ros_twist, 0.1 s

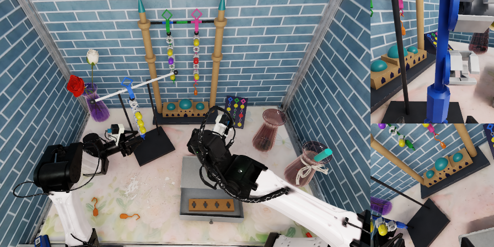R 309 -75 321, 90 16 -40, -11 -81 -58, 50. L 443 203 135, 49 -87 -2, -87 -49 3, 54. Camera -89 -39 847, 65 3 -76, 1 -100 -3

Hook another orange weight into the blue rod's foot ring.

right_twist: {linear: {x: -0.024, y: -0.075, z: 0.029}, angular: {x: -0.09, y: 0.08, z: -0.07}}
right_gripper: {position: 0.051}
left_twist: {linear: {x: -0.015, y: 0.043, z: 0.001}, angular: {x: 0.01, y: 0.03, z: 0.15}}
left_gripper: {position: 0.055}
